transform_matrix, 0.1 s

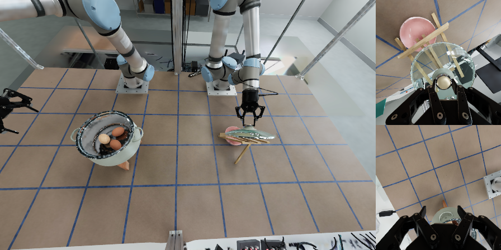R 602 -550 362, -10 3 -99, -94 33 10, 88. L 533 371 240, 83 0 -55, 27 87 41, 47. Camera 870 11 807, -50 6 -86, 3 100 6
right matrix: -0.332 -0.938 -0.100 0.602 -0.943 0.331 0.032 -0.550 0.003 0.104 -0.995 0.362; gripper: 0.088
left matrix: -0.483 0.273 0.832 0.533 0.493 0.870 0.001 0.371 -0.724 0.411 -0.554 0.240; gripper: 0.047

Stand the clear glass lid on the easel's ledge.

right matrix: -0.331 -0.939 -0.099 0.602 -0.944 0.329 0.031 -0.550 0.003 0.103 -0.995 0.362
left matrix: -0.483 0.271 0.832 0.545 0.494 0.870 0.003 0.371 -0.723 0.413 -0.554 0.220; gripper: 0.007
